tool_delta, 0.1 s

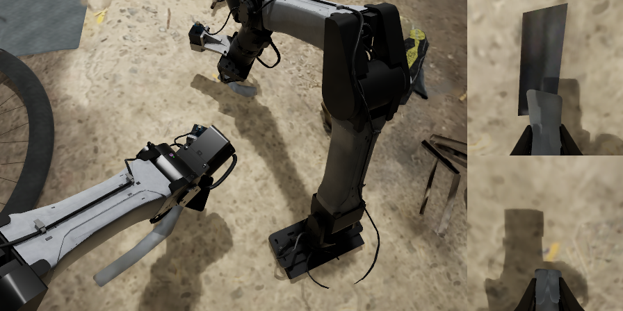R 94 681 486, -19 98 6, 35 1 94, 23. L 11 682 205, 8 97 25, 96 -1 -28, 28. Camera 715, 15 91 38, 99 -16 0

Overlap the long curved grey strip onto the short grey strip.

R500500500500500500495 L511496502500486504489
